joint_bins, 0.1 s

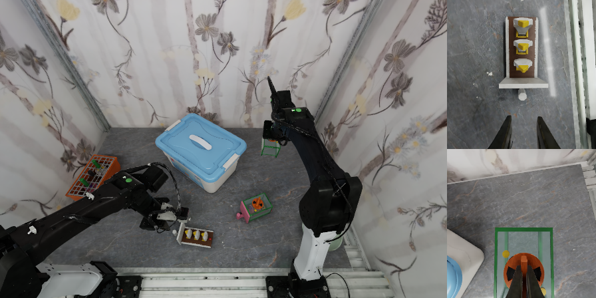R joints 7 112 112 -59 7 14, 488 -263 228, 53 -6 -84, -14 -99 -3, 6. L joints -33 81 57 -62 21 66, 176 126 112, -12 -33 -94, -98 16 7, 28. Camera -57 -60 803, 63 -1 -77, 0 -100 1

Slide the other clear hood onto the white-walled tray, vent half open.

130 120 121 126 126 124 0 133 129 129 123 136 135 77
